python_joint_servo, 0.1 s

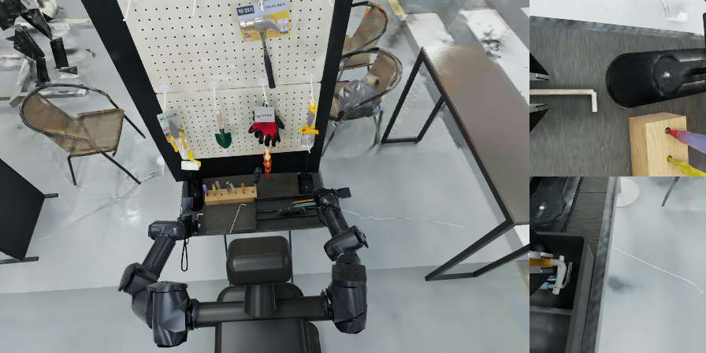R joints -43 -14 30 -28 -120 4 -42, 604 -295 40, 41 2 -91, -91 -7 -41, 7. L joints -23 35 -30 -73 57 51 17, 509 313 40, 47 -2 -88, -5 -100 0, 23. Camera -159 -25 1448, 55 -1 -84, -6 -100 -3
right.servo_j([-0.748, -0.243, 0.518, -0.487, -2.098, 0.068, -0.730])
right.gripper.move(0.007)
left.servo_j([-0.397, 0.617, -0.529, -1.278, 0.992, 0.890, 0.302])
left.gripper.move(0.023)

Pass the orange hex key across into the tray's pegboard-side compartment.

right.gripper.move(0.022)
left.servo_j([-0.398, 0.611, -0.535, -1.261, 0.983, 0.879, 0.290])
left.gripper.move(0.024)
